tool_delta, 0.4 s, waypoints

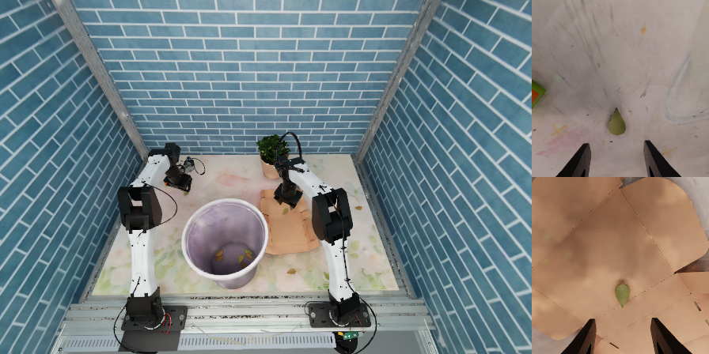R 102 827 532, 0 100 -1, 86 0 -51, 48. L -366 840 627, 5 99 13, 94 0 -34, 45. Camera 883, 1 77 64, 100 -2 0

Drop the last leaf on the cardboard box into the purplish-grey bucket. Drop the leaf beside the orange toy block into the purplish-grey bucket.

R507498534501501500501 L498499529501501499502
